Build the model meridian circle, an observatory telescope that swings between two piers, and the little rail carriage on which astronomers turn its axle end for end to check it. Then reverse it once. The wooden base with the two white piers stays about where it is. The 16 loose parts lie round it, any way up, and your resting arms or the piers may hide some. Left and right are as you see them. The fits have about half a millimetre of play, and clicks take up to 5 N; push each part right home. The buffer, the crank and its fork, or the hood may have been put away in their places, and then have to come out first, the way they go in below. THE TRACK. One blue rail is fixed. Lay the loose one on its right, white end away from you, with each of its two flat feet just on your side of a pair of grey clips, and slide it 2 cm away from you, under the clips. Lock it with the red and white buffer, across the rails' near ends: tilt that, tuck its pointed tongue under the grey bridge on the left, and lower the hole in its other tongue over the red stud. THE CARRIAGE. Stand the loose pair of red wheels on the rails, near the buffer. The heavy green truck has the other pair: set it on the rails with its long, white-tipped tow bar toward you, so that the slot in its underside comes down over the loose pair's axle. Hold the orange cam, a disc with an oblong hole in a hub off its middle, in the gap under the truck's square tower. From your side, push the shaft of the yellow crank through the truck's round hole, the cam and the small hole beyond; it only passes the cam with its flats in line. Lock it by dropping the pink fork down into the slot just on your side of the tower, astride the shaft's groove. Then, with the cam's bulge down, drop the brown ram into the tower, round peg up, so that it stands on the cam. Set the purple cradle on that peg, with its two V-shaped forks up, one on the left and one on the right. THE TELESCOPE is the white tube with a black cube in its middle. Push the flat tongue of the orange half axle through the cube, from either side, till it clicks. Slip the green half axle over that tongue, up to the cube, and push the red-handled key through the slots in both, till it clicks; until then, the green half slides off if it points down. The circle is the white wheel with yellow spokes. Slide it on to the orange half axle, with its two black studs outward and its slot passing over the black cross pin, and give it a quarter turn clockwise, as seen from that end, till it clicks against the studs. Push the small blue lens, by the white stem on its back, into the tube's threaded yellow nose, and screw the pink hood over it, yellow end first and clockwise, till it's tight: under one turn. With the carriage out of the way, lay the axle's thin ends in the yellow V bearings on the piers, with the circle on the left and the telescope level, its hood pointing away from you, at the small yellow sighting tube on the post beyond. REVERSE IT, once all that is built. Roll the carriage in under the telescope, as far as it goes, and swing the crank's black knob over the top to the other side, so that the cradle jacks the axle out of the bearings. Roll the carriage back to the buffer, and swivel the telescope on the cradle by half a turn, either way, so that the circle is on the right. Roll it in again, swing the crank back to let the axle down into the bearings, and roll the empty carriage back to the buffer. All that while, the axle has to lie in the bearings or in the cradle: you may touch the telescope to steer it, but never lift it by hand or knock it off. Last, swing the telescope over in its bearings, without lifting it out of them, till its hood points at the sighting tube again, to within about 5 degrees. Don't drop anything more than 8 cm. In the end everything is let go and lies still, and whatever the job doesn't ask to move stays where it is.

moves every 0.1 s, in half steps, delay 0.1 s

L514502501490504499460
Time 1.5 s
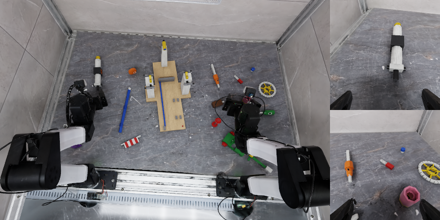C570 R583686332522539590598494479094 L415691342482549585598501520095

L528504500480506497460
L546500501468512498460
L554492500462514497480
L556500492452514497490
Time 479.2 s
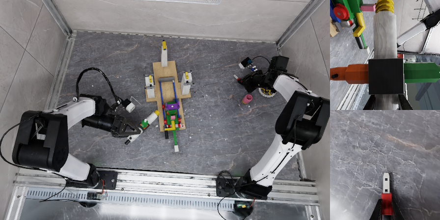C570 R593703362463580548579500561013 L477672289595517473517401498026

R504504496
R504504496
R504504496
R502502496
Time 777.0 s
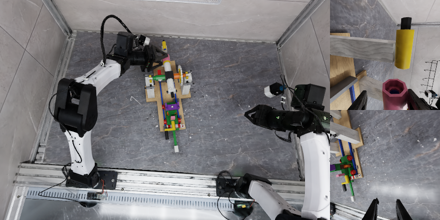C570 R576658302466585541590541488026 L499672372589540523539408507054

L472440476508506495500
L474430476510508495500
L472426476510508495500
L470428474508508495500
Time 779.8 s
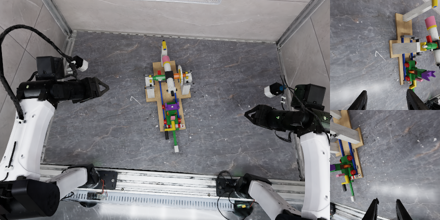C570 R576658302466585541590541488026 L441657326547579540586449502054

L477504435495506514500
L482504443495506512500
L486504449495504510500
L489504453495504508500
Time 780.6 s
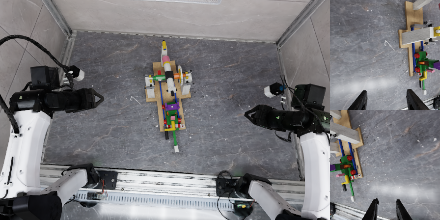C570 R576658302466585541590541488026 L436659317540584537590456501054

L493502458496502506500
L493500464496502506500
L496500470
L498500474
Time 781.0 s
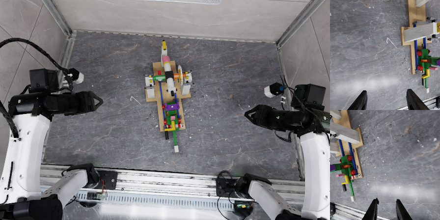C570 R576658302466585541590541488026 L436659315538585537591459500054

L498498476
L498498476
L500498476
L501498480
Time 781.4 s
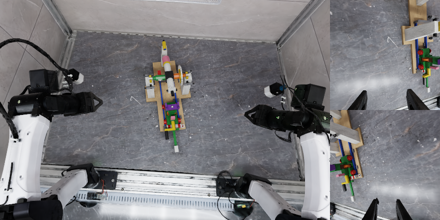C570 R576658302466585541590541488026 L435659314538585536591459500054

L499500486
L500502494
hold
hold
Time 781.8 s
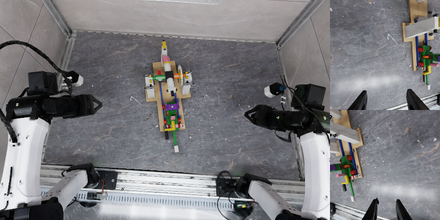C570 R576658302466585541590541488026 L435659312537586535592460500054

hold
hold
L512500505502506502460
L527498510502512504460
L541494517505518508465
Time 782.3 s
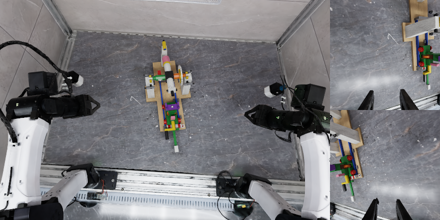C570 R576658302466585541590541488027 L436659312537586535592460499025

L552490524507520510486
L555484534511520511500
L555476542515520511500
L558472548519520511500
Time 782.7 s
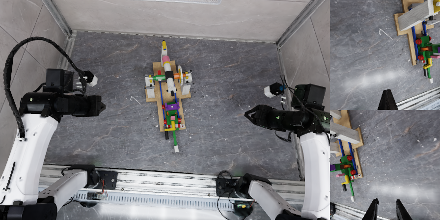C570 R576658302466585541590541488027 L445660312538588529593465486000

L558472548517520511500
L560472548517522511500
L560470548517522511500
L561470548519522511500
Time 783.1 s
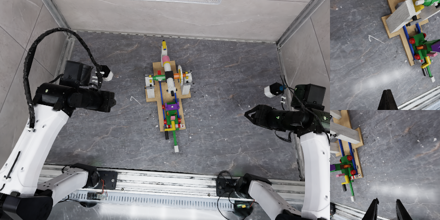C570 R576658302466585541590541488027 L455658315536589527591471471000

L561470546519522511500
L563468548519524511500
L563468548519526511500
L567470545519526511500
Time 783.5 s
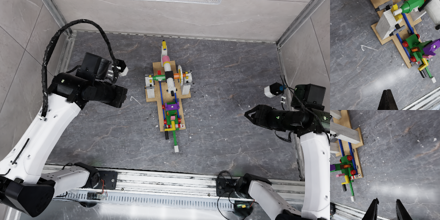C570 R576658302466585541590541488027 L465656320535590526588479457000

L567474539517526511500
L571476535517526511500
L572478533517528513500
L572480529515528513500
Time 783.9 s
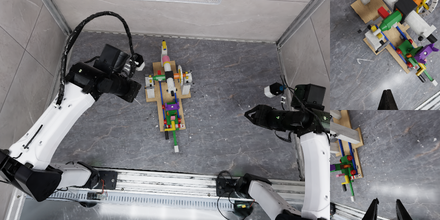C570 R576658302466585541590541488027 L476653324534590527581487444000

L572482527515528513500
L570484525513526513500
L568484525513526513500
L568486525513528513500
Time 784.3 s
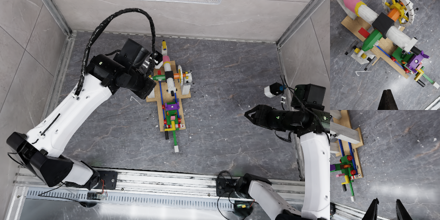C570 R576658302466585541590541488027 L488652327532591527572495431000

L568486523513528513500
L566488521513528513500
L564490522511526513500
L543492515509518509500
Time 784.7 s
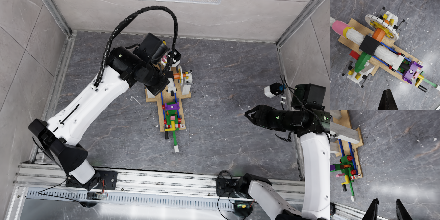C570 R576658302466585541590541488027 L499650330531591527561503421000

L537496513509516509500
L533500510507516510500
L533496512506512506500
L527508508506510504500
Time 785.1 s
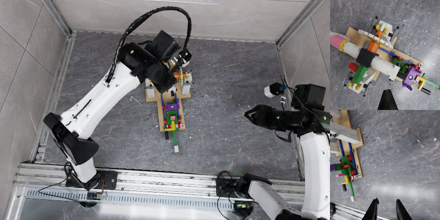C570 R576658302466585541590541488027 L504650331529592527554508416000

L518514505504506504500
L517516507504504502500
L519520507
L517524509
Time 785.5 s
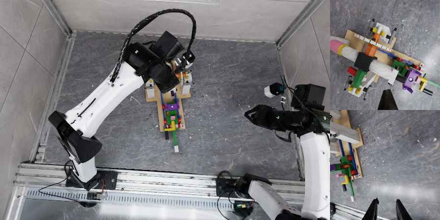C570 R576658302466585541590541488027 L506652331528592526551509414000

L517518509
L517512509506502498500
L517510511508502495500
L517506509508502495500
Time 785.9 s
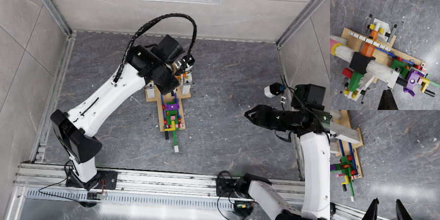C570 R576658302466585541590541488027 L506656331527593525550509414000

L517496509508500495500
L517484509510500493500
L517482509508500493500
L515484507508500493500
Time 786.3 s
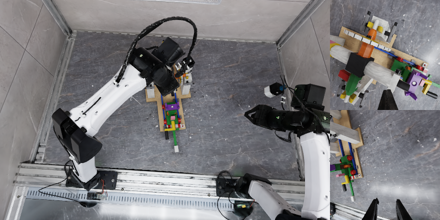C570 R576658302466585541590541488027 L506658331526593525550509414000

L515484507508500495500
L512484505508500495500
L508486503506500496500
L504488506
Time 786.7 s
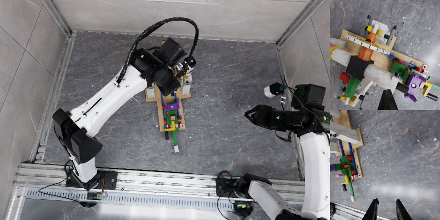C570 R576658302466585541590541488027 L507657332527593526549510414000

L500488504
L500490502
L498490500
L498490500
L498490500
L500492500
L500492500
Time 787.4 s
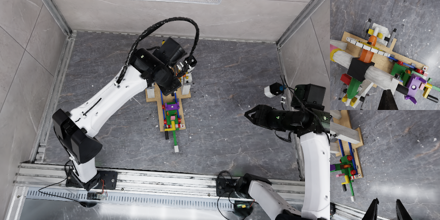C570 R576658302466585541590541488027 L508657332528592527549511414000

L500496500
hold
hold
hold
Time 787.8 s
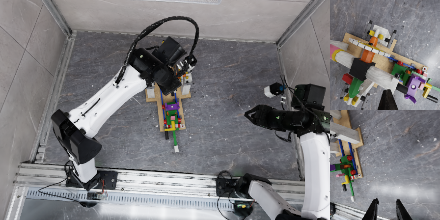C570 R576658302466585541590541488027 L508656332529592528550511414000

hold
L500508500
L500514500
L500518500
L498526500
L498532498
L498534498
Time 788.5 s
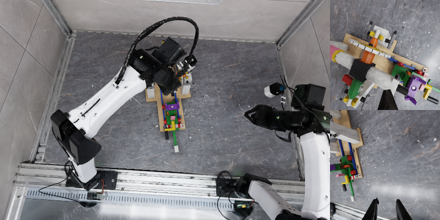C570 R576658302466585541590541488027 L508657332529591529550511414000

L500528498
L500522498
L500518498
L498518496
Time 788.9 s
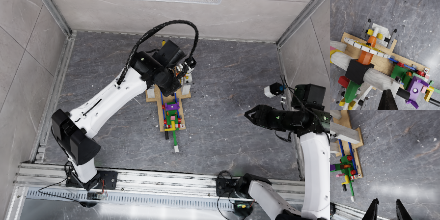C570 R576658302466585541590541488027 L508659332529591529550511414000

L498520496
L496520496
L496522496
L496522496
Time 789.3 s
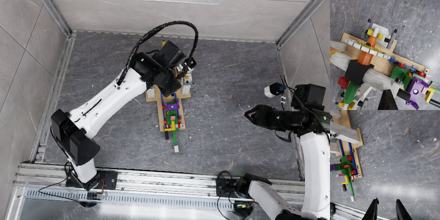C570 R576658302466585541590541488027 L508659333530591529550511414000

L498522496
L498520496
L498520496
L496522496
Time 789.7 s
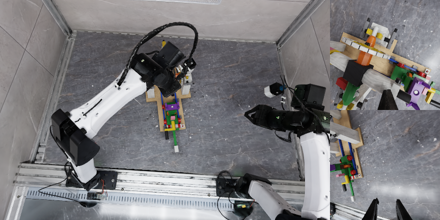C570 R576658302466585541590541488027 L508660333530591529550511414000

L496522496
L496522496
L496518496
L498516496
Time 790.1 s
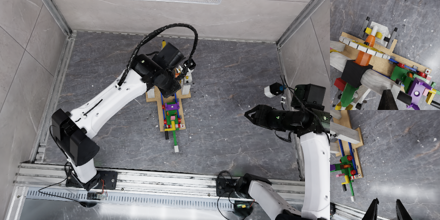C570 R576658302466585541590541488027 L508661332530591529550511414000

L496516496
L496516496
L496514496
L498508496
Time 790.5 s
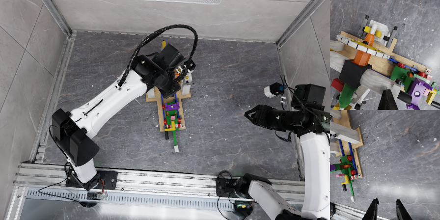C570 R576658302466585541590541488027 L508663332529591528550511414000

L500504498
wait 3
L500502500
L500504500
L500506500
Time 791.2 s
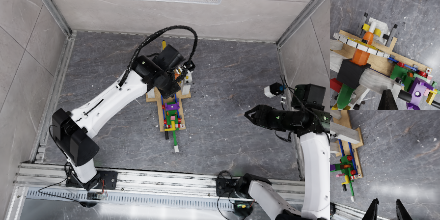C570 R576658302466585541590541488027 L508663332529592528550511414000

L500506500
L500504500
L500504500
hold
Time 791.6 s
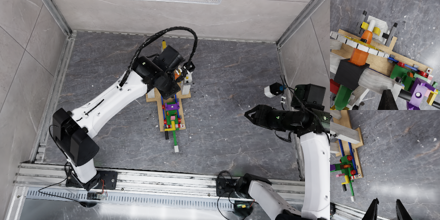C570 R576658302466585541590541488027 L508664332528592528550511414000

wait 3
L500496500
L500496500
L500494500
L500492500
L500488500
L500484500
L500476500
L500470500
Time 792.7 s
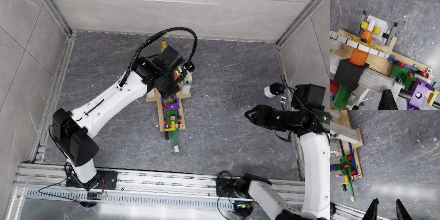C570 R576658302466585541590541488027 L508664332529592528550511414000

L500468500
L500470498
L498482498
L498492498
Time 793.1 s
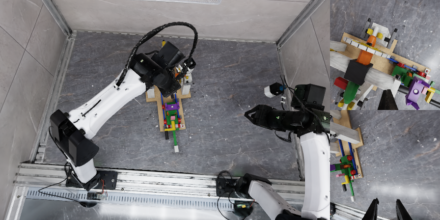C570 R576658302466585541590541488027 L508659332530591530550511414000

L498504496494498504500
L498506496494498504500
L500504500
L500506500
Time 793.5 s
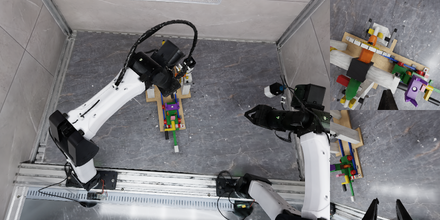C570 R576658302466585541590541488027 L508658332530591529550511414000

L502508502
L502516500
L502518502
L500516500
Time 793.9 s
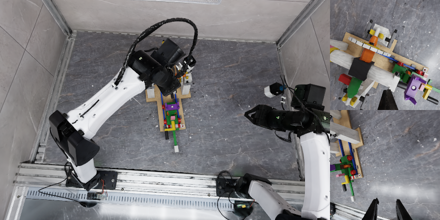C570 R576658302466585541590541488027 L508657332529591529551511414000

L500508500
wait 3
L500492500
L498484500498500500500
L498470502
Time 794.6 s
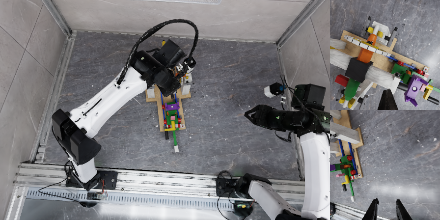C570 R576658302466585541590541488027 L508658332528592528551510414000

L498464502
L481468493498498500540
L465476486496496500540
L440486480496496498535
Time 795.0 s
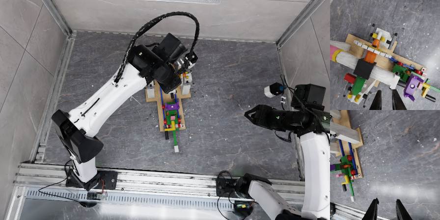C570 R576658302466585541590542488027 L508653333529591529551511415027

L422484475498494494511
L410480472501494490506
L418470476507496485500
L424474479509498483500
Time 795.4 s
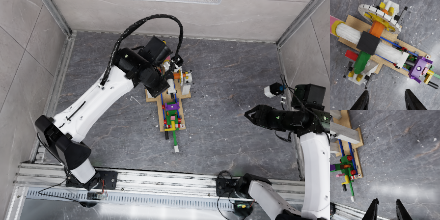C570 R576658302466585541590542488027 L494655329524593526556508417049

L428482481507500483500
L426488481505500486500
L428490481505502486500
L430492477507502485500
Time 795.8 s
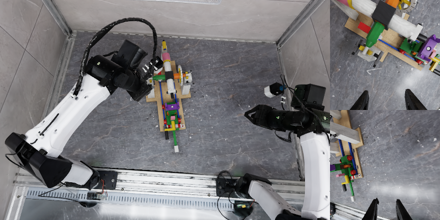C570 R576658302466585541590542488027 L480654326526592528561507421049

L432496471507504485500
L433500467507504485500
L435502466507504485500
L435504466507504485500
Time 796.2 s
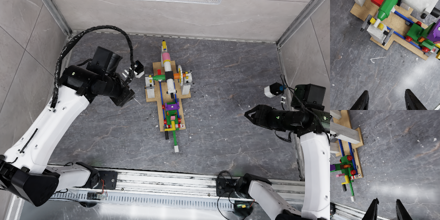C570 R576658302466585541590542488027 L466656322528591529564505423049

L437504466507504485500
L437504466509504485500
L439502466509504487500
L464500474507508489500
